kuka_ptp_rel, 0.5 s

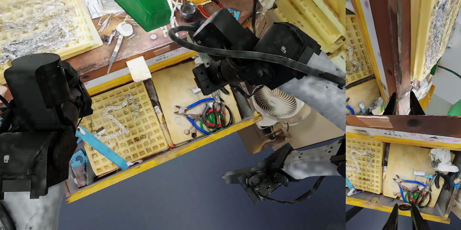R joints 21 89 98 -74 6 22, 331 -200 256, 43 5 -90, -2 -100 -7, 17. L joints -32 110 122 -53 -12 -103, 456 65 321, 75 -21 -62, 61 -12 78, 17. Camera 158 6 756, 25 -17 -95, -54 -84 1

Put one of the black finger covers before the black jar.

R: PTP_REL {A1 -6.89, A2 13.04, A3 23.73, A4 -4.22, A5 -0.93, A6 -7.57}
R: GRIP(3.0)
L: GRIP(17.3)
